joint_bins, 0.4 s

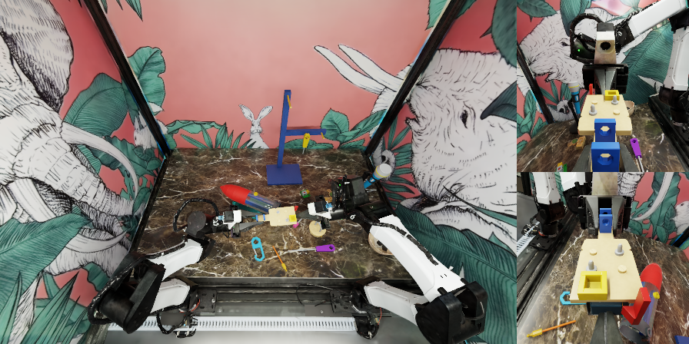R joints 18 66 54 -36 -65 -63, 209 -80 259, 0 94 -33, 96 10 28, 0. L joints -24 73 20 73 60 0, 196 51 265, 5 -98 17, -95 -10 -28, 20. Camera -106 52 886, 62 0 -78, 0 -100 0

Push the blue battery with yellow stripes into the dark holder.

130 128 127 132 130 132 0 128 128 128 128 127 128 0
